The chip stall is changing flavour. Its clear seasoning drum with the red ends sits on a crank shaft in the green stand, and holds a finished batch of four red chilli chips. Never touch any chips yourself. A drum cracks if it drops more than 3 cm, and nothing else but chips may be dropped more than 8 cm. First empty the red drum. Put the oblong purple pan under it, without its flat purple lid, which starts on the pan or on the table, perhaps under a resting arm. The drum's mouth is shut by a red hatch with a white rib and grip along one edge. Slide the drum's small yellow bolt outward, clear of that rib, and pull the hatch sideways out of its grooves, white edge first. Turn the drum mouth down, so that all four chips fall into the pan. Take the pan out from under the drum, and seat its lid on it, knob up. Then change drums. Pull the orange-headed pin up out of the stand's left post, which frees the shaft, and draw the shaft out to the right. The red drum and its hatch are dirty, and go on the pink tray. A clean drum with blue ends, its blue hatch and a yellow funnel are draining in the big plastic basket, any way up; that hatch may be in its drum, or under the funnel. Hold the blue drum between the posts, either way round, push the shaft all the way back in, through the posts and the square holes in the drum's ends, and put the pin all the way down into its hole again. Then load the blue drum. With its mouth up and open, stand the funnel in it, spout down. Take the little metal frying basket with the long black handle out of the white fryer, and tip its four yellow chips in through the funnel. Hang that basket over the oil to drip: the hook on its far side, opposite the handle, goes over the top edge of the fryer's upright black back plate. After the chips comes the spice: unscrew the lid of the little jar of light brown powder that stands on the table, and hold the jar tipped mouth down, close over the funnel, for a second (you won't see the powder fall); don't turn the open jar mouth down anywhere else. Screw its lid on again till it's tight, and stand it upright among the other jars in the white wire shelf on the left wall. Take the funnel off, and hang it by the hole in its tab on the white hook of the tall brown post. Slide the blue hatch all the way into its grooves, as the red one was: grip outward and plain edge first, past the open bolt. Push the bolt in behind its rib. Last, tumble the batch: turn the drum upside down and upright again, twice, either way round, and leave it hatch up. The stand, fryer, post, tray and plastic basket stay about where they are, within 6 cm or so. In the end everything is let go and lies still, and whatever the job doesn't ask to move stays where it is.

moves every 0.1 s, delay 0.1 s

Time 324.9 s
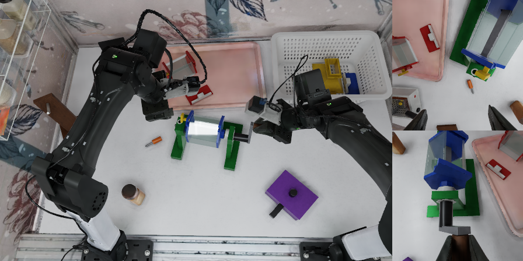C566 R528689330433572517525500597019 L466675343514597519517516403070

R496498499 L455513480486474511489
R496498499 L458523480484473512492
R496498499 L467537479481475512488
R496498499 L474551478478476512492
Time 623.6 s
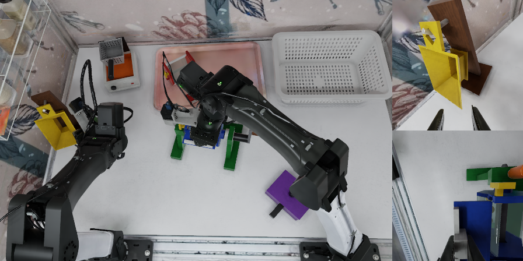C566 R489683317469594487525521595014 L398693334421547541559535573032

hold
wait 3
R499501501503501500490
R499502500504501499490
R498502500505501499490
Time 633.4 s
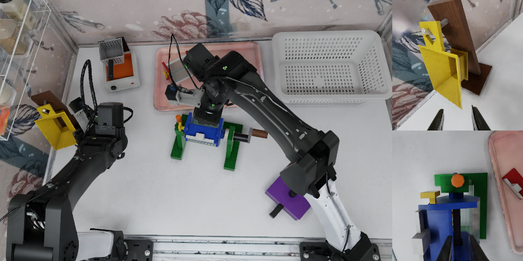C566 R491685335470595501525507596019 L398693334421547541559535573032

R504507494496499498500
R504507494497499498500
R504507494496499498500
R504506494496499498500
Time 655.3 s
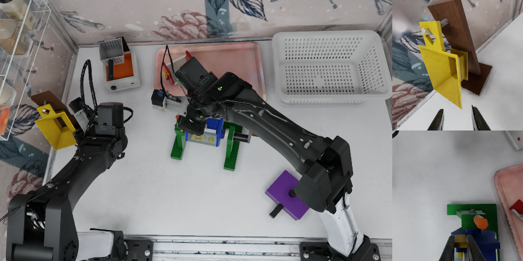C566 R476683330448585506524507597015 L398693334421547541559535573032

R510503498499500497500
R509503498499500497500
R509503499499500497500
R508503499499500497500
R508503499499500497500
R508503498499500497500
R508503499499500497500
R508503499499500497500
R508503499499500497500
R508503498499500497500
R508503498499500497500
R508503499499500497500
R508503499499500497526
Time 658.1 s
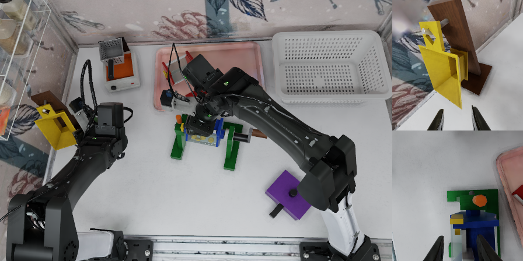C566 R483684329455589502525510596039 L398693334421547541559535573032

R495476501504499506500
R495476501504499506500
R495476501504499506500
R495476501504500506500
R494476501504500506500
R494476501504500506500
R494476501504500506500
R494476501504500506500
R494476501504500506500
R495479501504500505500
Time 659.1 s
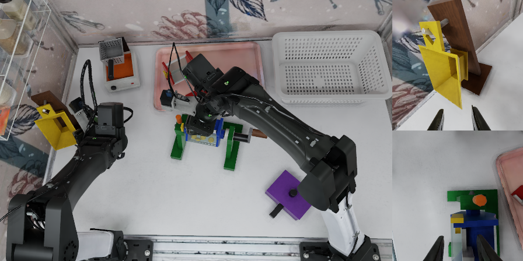C566 R483683329454589503525510596039 L398693334421547541559535573032

R496485501502500504500
R497494501
R497501500
R498503499
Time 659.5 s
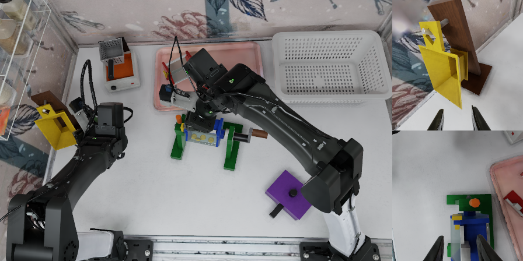C566 R483677330451587506524507597039 L398693334421547541559535573032

R498503499
R498503499
R498503499
R498503499
R498503499
R498503499
R498503499
R498503500
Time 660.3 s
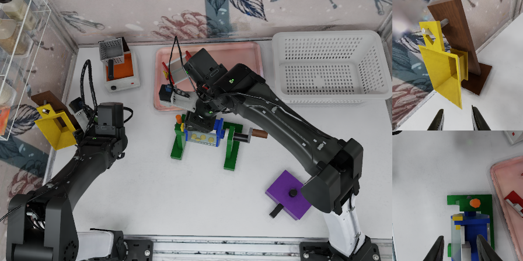C566 R482677330450587506524507597039 L398693334421547541559535573032

R499503500
R506499500
R513494500500500500500
R525487499501500501500
R537481498
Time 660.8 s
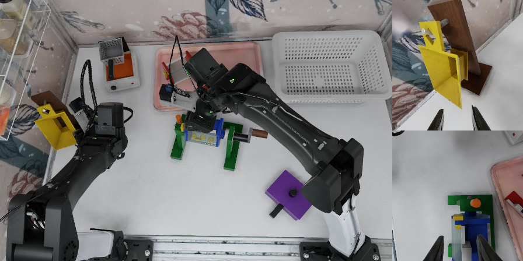C566 R483677330450586505524508597039 L398693334421547541559535573032

R540478497502500502500
R542483497503499502505
R543493495502498501505
R542499496502497501500
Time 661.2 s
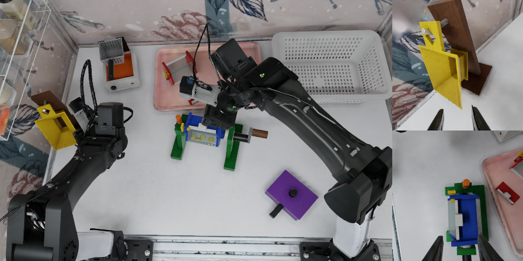C566 R496670329448585509527507596042 L398693334421547541559535573032

R541502497502497502500
R541502496503497503500
R540502495504496503500
R540503494504496503500
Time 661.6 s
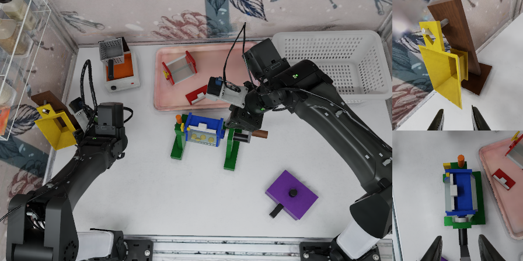C566 R511670328447584509528507596043 L398693334421547541559535573032

R540506493505496503500
R539509492504496503500
R538512492504496503506
R533512494504496503506
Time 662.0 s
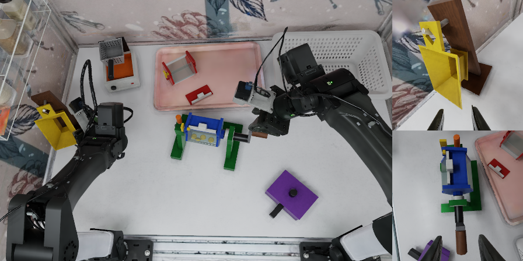C566 R525671326445582512528504596045 L398693334421547541559535573032

R528513494503496503500
R523511495503495502500
R514508495502495502500
R508511496501496501500
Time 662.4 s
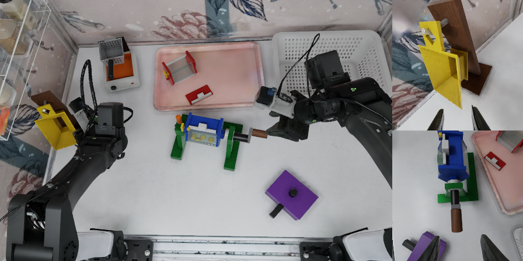C566 R535673325443581515528502596049 L398693334421547541559535573032

R504514495501496501500
R503516495
R504515496
R503511498501499502500
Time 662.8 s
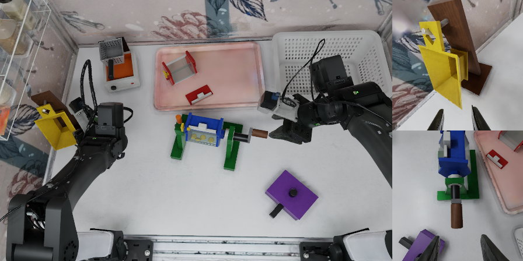C566 R537676324442580514525502597049 L398693334421547541559535573032

R500510498
R497510498
R495510499
R496509498
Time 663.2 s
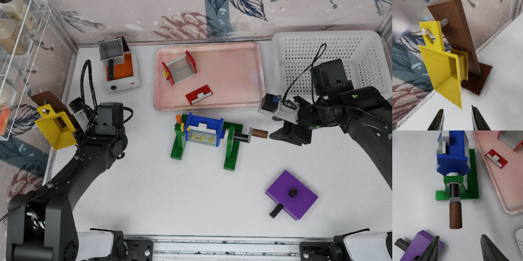C566 R537679324441579515525500597049 L398693334421547541559535573032

R497508497
R497507496
R498507495
R498506495
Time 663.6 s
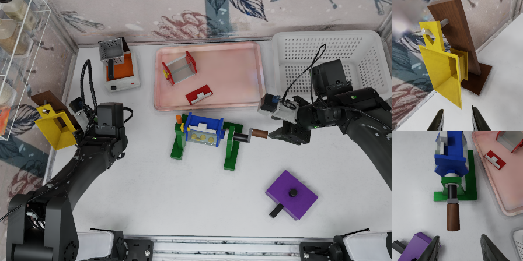C566 R537679325441579517525499597049 L398693334421547541559535573032

R498507495497499500500
R498507494497499500500
R499507495497499500500
R498507494497499500500
R498507494497499500500
R499507494497499500500
R499507495497499500500
R498507494497499500500
R498507494497499499500
R499507494497499499500
R499507495497499500500
R499507495
R499507495
R499507495497500499500
R499507495497500499500
R499507495497500500500
R500507495
R500507495
R500507495
R500507495
R500507495
R500505496
R499503497
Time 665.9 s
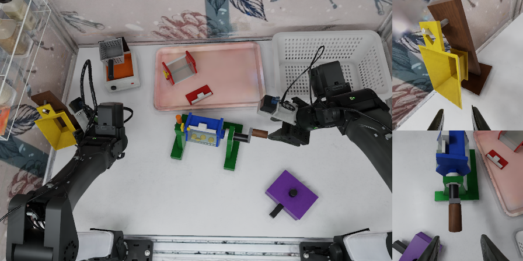C566 R536680324441579515525500597049 L398693334421547541559535573032

R499501498
R498504499
R496505499
R491511500
R488514501
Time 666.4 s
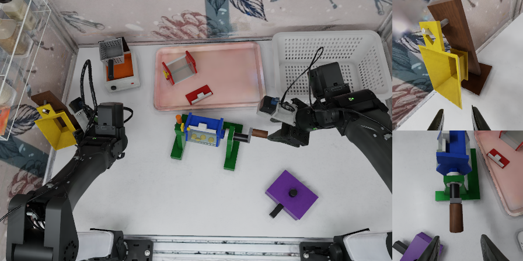C566 R536681324440579515525501597049 L398693334421547541559535573032

R490513502
R492513504
R493513505
R492515505
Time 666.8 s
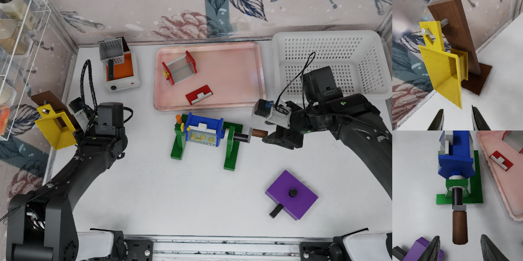C566 R533683323439578515524501597049 L398693334421547541559535573032

R493515504
R494515505
R495515505
R496514505
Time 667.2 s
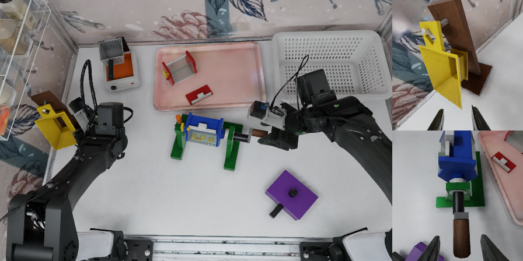C566 R530686324439578514524501597049 L398693334421547541559535573032

R498513504499501497500
R499512504500501497500
R500510504500501497500
R501510503499501497500
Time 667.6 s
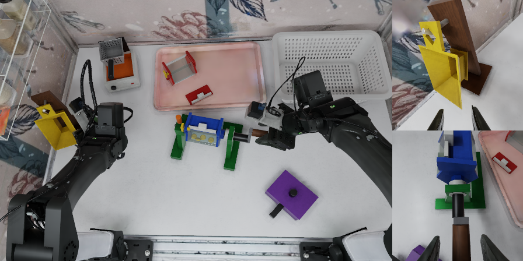C566 R529687324438577514524501597049 L398693334421547541559535573032

R501509503499501497500
R502509503499501497500
R502509503499501497500
R501508503499501497500
R501508502499501497500
R501508503499500497500
R502508503499500497500
R502508503499500497500
R502507503500500497500
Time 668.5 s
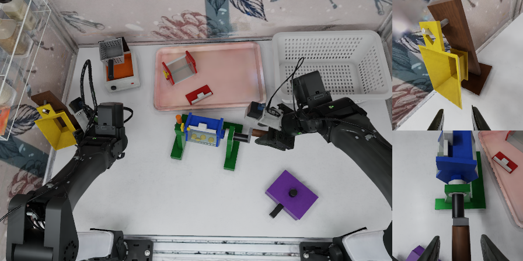C566 R529688324438578514524501597049 L398693334421547541559535573032

R502507502500500497500
R502507502500500497500
R502507502500500497500
R502507502500500497500
R502507503500500497500
R501506502
R501505502
R500503501
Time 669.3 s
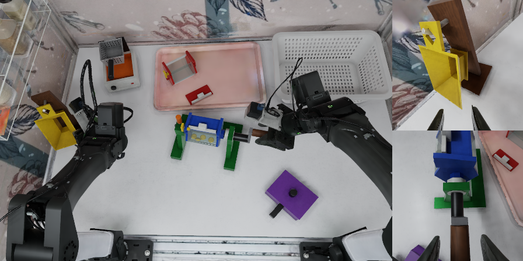C566 R529689324440578514525502597049 L398693334421547541559535573032

R500503501
R500502501
R500502501
R500502501
R500502501
R500502501
R500502501
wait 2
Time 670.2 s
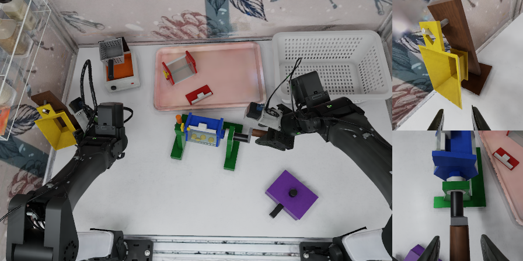C566 R529689325440579514525502597049 L398693334421547541559535573032

hold
hold
hold
R500499500500500500460
R500499501500500500460
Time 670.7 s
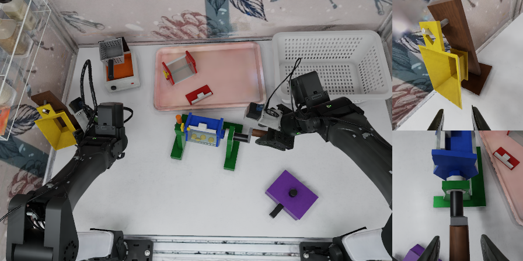C566 R529690325441579514524501597040 L398693334421547541559535573032

R500499501500501500470
R500499501500501500480
R500499501500501500480
R500499501500501500480
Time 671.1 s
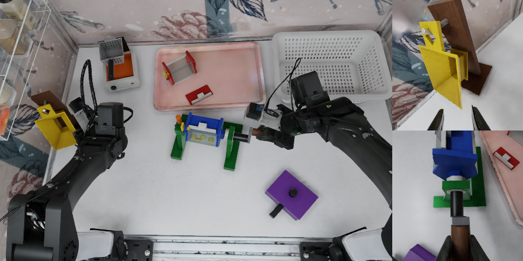C566 R529690325441579514524501597021 L398693334421547541559535573032

R499499498
R499499496
R498499489
R496499483
R495502475
R494506471
R493516468497500502490
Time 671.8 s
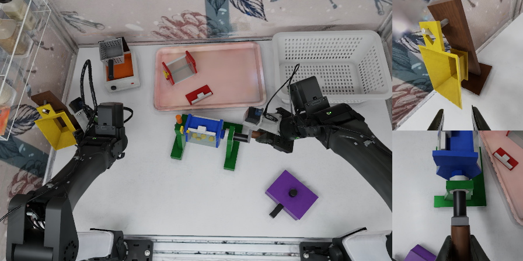C566 R529690322442580517525497597021 L398693334421547541559535573032

R493524468495500502490
R494533474495500502490
R496538482495500501490
R498539494
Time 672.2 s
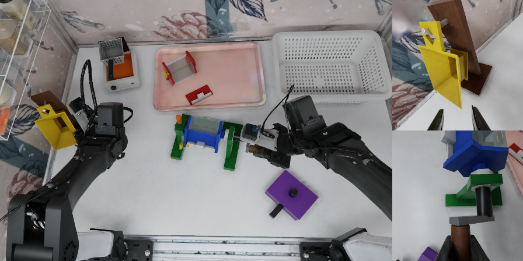C566 R527696314441579515524499597021 L398693334421547541559535573032

R500537504
R502535513
R503531520
R504523526
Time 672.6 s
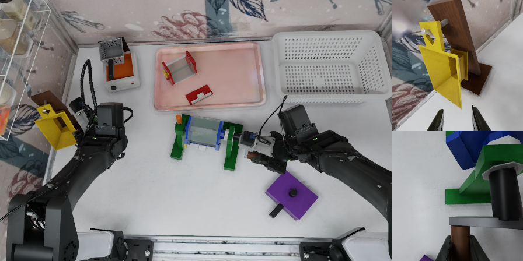C566 R527706313442580513525502597021 L398693334421547541559535573032

R504517530
R505508533
R505501535
R505492534
